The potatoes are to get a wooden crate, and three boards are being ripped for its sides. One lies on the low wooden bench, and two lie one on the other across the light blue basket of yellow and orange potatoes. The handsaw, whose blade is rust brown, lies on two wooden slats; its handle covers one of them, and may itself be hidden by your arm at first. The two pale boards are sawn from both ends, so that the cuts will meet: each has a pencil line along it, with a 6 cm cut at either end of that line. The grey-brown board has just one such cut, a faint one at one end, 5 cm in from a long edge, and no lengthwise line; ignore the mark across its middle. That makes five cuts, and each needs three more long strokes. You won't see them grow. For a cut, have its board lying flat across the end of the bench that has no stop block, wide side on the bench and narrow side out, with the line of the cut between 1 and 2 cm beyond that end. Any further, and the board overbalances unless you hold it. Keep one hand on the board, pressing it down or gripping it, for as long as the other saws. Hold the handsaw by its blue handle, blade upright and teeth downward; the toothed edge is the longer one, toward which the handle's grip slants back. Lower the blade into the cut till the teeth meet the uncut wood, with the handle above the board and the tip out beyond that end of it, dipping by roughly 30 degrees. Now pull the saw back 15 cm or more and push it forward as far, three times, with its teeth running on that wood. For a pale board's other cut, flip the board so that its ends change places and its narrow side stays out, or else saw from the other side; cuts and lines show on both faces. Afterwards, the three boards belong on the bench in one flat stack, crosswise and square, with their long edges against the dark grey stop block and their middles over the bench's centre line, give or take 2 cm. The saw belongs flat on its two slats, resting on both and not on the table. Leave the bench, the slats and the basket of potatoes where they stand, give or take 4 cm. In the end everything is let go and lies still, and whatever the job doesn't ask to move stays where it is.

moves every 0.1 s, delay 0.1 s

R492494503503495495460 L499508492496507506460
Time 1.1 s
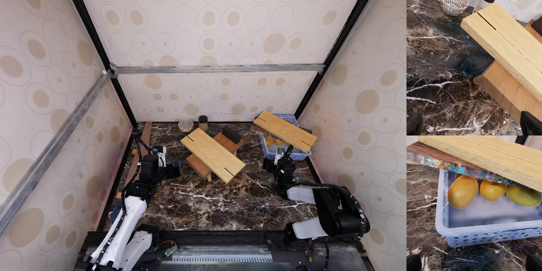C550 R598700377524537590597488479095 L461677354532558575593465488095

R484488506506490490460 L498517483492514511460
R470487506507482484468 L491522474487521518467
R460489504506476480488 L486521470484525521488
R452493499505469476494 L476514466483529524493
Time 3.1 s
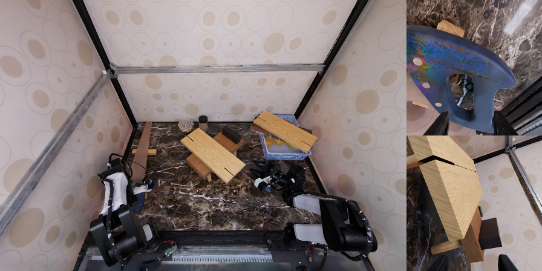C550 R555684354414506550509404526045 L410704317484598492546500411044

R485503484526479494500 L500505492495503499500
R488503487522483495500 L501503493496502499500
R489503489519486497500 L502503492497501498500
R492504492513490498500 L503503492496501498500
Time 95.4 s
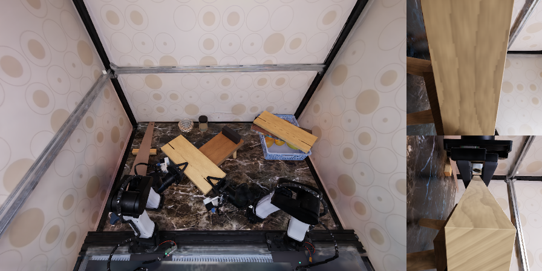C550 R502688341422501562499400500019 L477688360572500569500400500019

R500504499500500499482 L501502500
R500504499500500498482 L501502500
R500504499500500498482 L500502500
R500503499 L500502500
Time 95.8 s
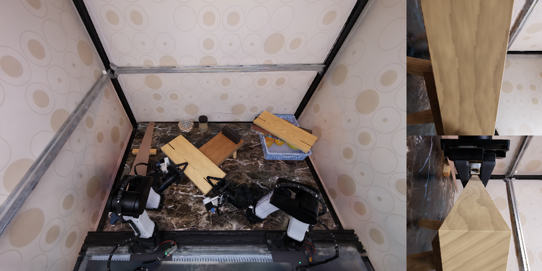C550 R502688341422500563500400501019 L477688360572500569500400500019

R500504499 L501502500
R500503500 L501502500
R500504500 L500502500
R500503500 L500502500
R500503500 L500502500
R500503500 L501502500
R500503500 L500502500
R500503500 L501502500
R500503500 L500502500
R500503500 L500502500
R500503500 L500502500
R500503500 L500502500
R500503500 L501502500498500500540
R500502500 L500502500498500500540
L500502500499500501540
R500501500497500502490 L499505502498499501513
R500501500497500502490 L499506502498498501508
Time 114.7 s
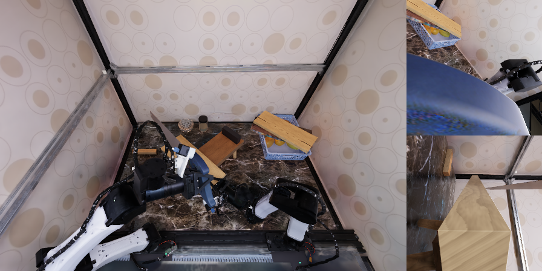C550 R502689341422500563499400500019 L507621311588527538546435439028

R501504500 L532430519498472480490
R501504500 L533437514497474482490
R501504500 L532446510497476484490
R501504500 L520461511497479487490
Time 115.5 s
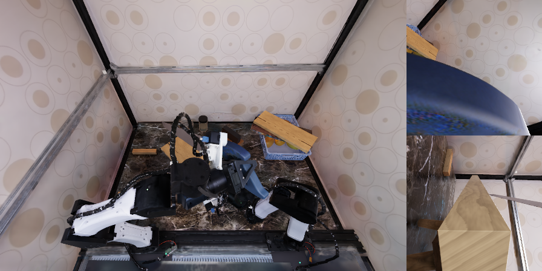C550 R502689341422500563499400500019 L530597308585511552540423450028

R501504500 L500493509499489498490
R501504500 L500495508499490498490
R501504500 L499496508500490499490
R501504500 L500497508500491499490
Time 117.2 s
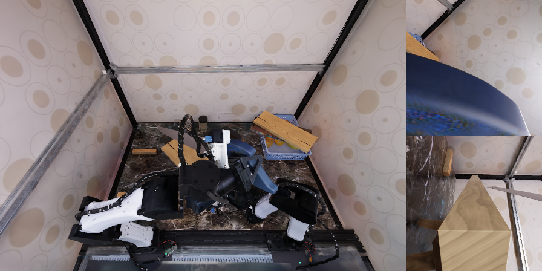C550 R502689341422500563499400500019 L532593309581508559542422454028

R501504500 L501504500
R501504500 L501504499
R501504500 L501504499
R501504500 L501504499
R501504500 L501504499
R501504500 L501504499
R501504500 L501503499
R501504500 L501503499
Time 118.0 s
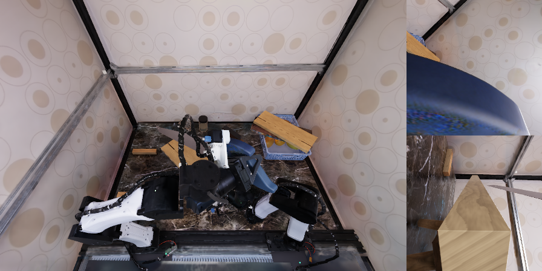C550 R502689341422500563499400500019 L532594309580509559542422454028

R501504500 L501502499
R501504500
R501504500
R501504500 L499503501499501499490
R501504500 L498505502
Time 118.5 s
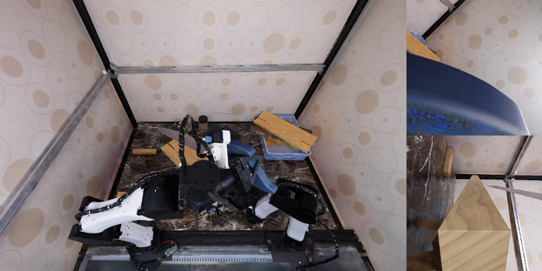C550 R502689341422500563499400500019 L533595309581510558543423453028

R501504500 L496506503
R501504500 L492501504499501496490
R501504500 L488497506499500494490
R501504500 L486495507500500493490
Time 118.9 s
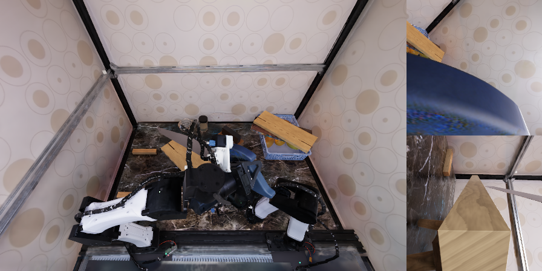C550 R502689341422500563499400500019 L533601309582514556545423454028

R501504500 L487494506500500493490
R501504500 L489495506500500493490
R501504500 L490495506500500493490
R501504500 L491496506500500493490
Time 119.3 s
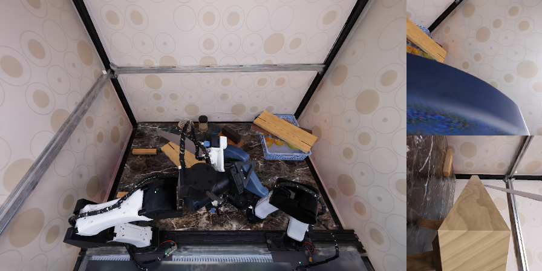C550 R502689341422500563499400500019 L530604311582514556544423455028

R501504500 L490496507500500493490
R501504500 L489496507500500493490
R501504500 L488491508500498491490
R501504500 L488487508501497490490
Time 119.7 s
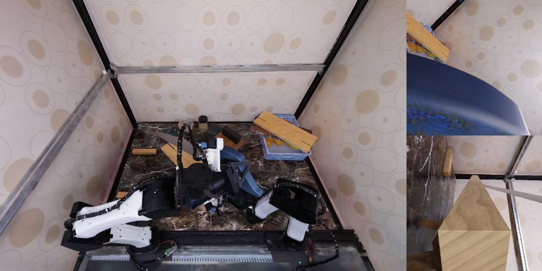C550 R502689341422500563499400500019 L528609313582515556545422456028

R501504500 L493493504501497490490
R501504500 L496501501501498491490
R501504500 L500509498501499493490
R501504500 L501511497501499494490
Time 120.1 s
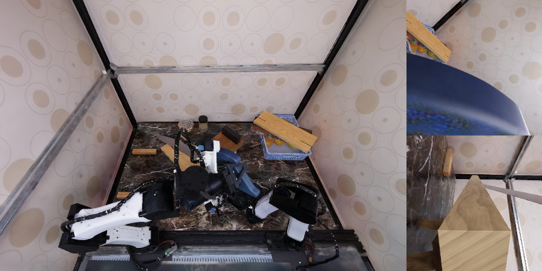C550 R502689341422500563499400500019 L527615314581515556545422456028

R501504500 L500504496501499493490
R501504500 L500498495500500492490
R501504500 L497490500499500490490
R501504500 L494487505498500488490
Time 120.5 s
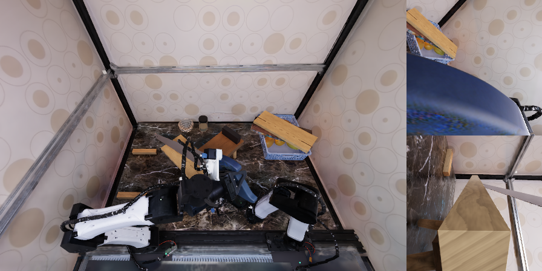C550 R502689341422500563499400500019 L528622313581517556548426454028

R501504500 L492486508498501488490
R501504500 L491486510497501488490
R501504500 L492486510497501488490
R501504500 L493488508497502489490
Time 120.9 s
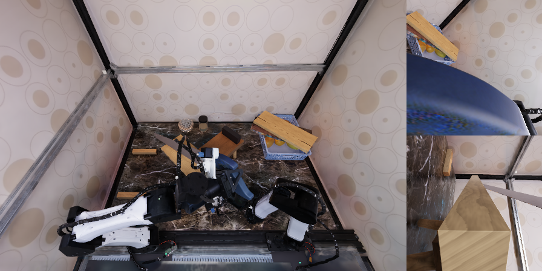C550 R502689341422500563499400500019 L525623317581515557547425454028

R501504500 L494489507497502489490
R501504500 L494489507497502489490
R501504500 L495489507497502489490
R501504500 L495489507497503489490
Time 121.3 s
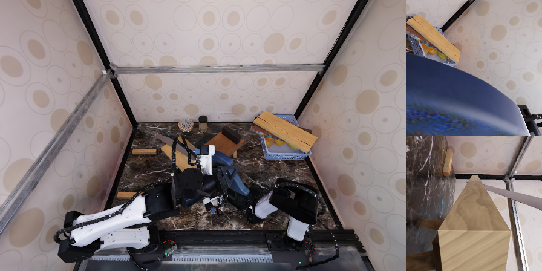C550 R502689341422500563499400500019 L523624320580515558547425454028

R501504500 L495489507497503489490
R501504500 L494489506497503489490
R501504500 L495488506498503489490
R501504500 L495488505498503489490
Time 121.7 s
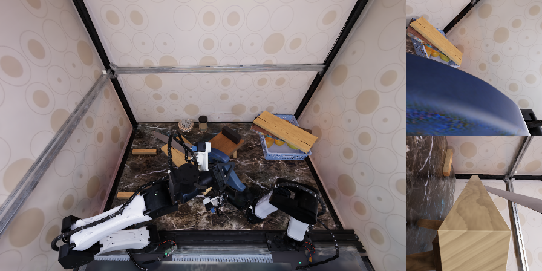C550 R502689341422500563499400500019 L520626324580514558547425454028

R501504500 L495489506498503489490
R501504500 L495489506498503489490
R501504500 L495489506498503490490
R501504500 L494483507502502490490
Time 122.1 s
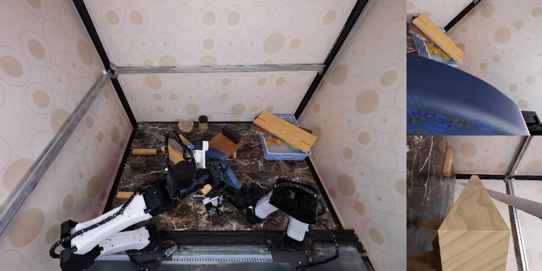C550 R502689341422500563499400500019 L519629328581516556545422456028

R501504500 L493483506503503491490
R501504500 L494487505502504492490
R501504500 L490482506503504492490
R501504500 L486475507504503491490
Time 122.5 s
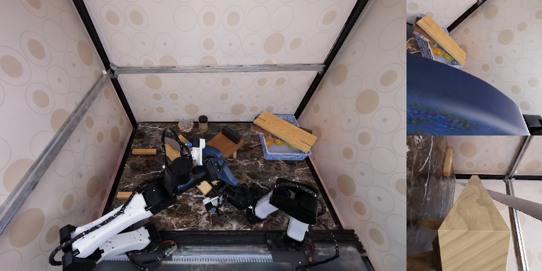C550 R502689341422500563499400500019 L516631332581516556545422457028

R501504500 L483474506505503490490
R501504500 L482475503506502491490
R501504500 L484482502506501493490
R501504500 L488487503505500494490
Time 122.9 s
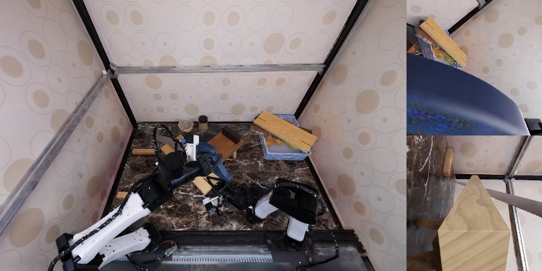C550 R502689341422500563499400500019 L511630335582514556543420458028

R501504500 L492495504503500496490
R501504500 L494501505502499498490
R501504500 L496498504502498498490
R501504500 L496495502502498497490
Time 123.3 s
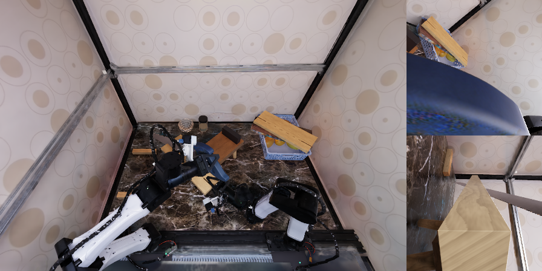C550 R502689341422500563499400500019 L510633335582515555544421457028

R501504500 L496491502501498496490
R501504500 L496490502501498495490
R501504500 L496490502501498495490
R501504500 L496490502501498495490
R501504500 L497490502501498495490
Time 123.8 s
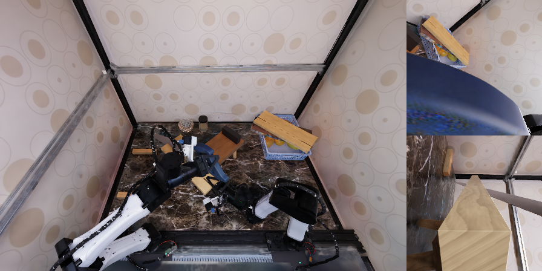C550 R502689341422500563499400500019 L509633335582515555543421457028

R501504500 L498491502501498496490
R501504500 L498492501501498497490
R501504500 L499494501
R501504500 L499495500
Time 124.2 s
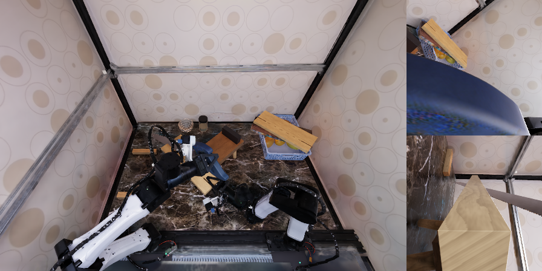C550 R502689341422500563499400500019 L509632336582512556542420457028

R501504500 L500497500
R501504500
R501504500
R501504500
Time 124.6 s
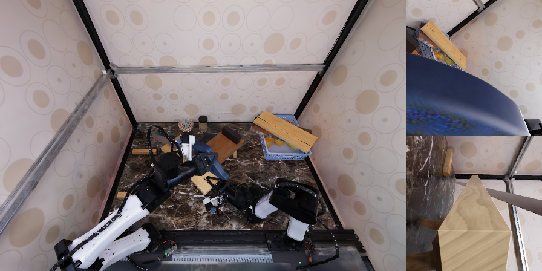C550 R502689341422500563499400500019 L509631336581511557541419457028

R501504500
R501504500 L502503498499500499490
R501504500 L505506497497500499490
R501504500 L503508498496499498490
R501504500 L501509501494498498490
R501504500 L503508498493496499490
R501504500 L507507495492494501490
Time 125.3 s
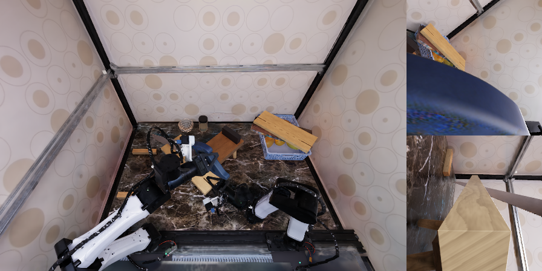C550 R502689341422500563499400500019 L509630336580509559541419457028

R501504500 L518502484492494502490
R501504500 L525495476492494503490
R501504500 L533489468492495504490
R501504500 L537487465493496504490
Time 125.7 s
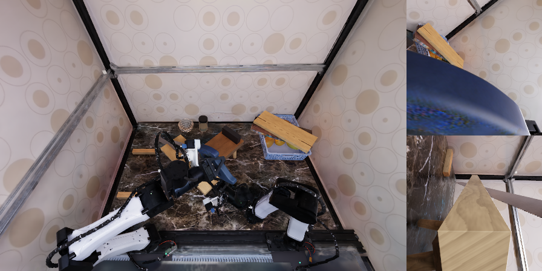C550 R502689341422500562499400499019 L517626327579510561543420458028

R501504500 L538488463494497504490
R501504500 L539488462495498505490
R501504500 L539487462495499504490
R501504500 L539485461496500503490
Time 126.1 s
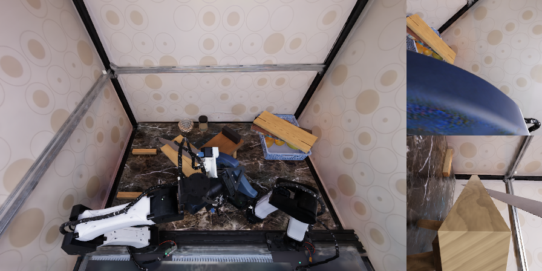C550 R502689341422500562499400499019 L531619313579513560545421458028

R501504500 L533487466496501502490
R501504500 L529490470496503502490
R501504500 L520496480496503502490
R501504500 L514501486497504502490
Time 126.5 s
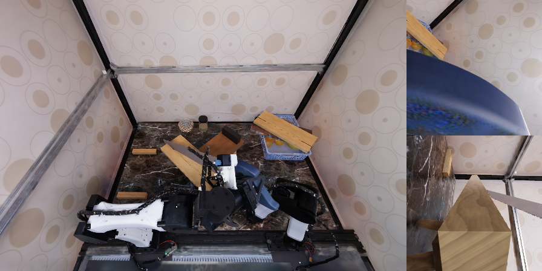C550 R502689341422500562499400499019 L540612304579512560544421458028

R501504500 L505508494497506501490
R501504500 L500513499497508501490
R501504500 L489520510497509500490
R501504500 L480525519496510499490
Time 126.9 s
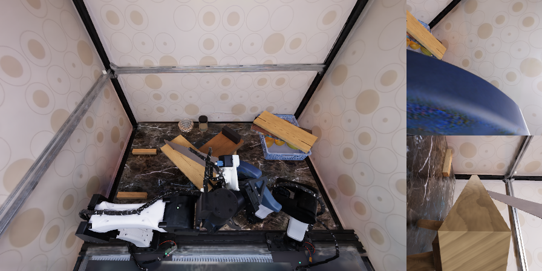C550 R502689341422500562499400499019 L538614306580513559545421457028

R501504500 L474525525496511498490
R501504500 L473523525496511496490
R501504500 L474524524496512496490
R501504500 L476526522497513497490
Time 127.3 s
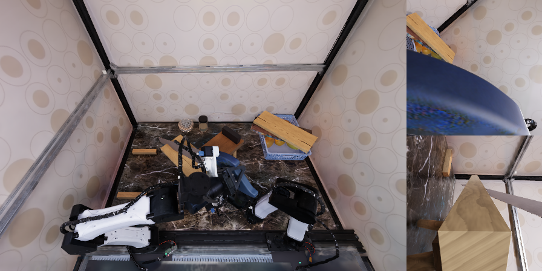C550 R502689341422500562499400499019 L524621320579511560543420458028

R501504500 L477528524497512497490
R501504500 L478528524497511498490
R501504500 L482526521496509499490
R501504500 L486524517496506500490
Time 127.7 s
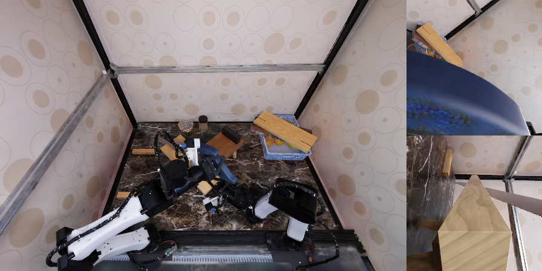C550 R502689341422500562499400499019 L511628333578509561542419459028

R501504500 L494519508495505500490
R501504500 L499516503495504501490
R501504500 L506511495494502502490
R501504500 L510509492493499502490
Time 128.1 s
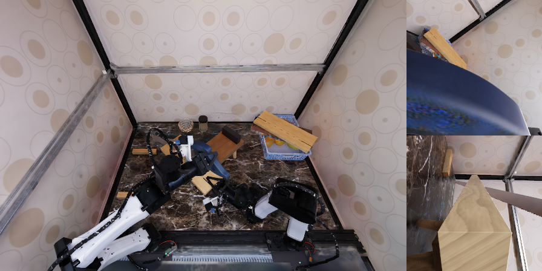C550 R502689341422500562499400499019 L508630337578509562541418460028

R501504500 L521503480494498503490
R501504500 L530496471494498504490
R501504500 L537489464493498504490
R501504500 L539485463494498504490
